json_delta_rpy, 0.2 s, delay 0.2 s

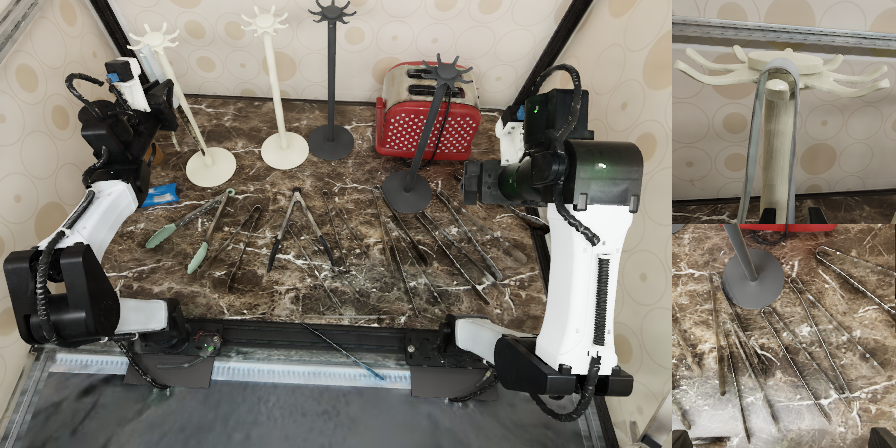R 212 -303 340, 49 1 -87, 2 -100 0, 91. L 437 325 328, 99 -15 4, -16 -98 8, 15. Camera -158 -40 862, 48 0 -88, 4 -100 2

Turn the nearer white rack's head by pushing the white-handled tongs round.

{"left": {"position": {"x": 0.7, "y": -5.2, "z": -0.5}, "rotation": {"roll": 2.5, "pitch": -0.2, "yaw": 4.0}}}
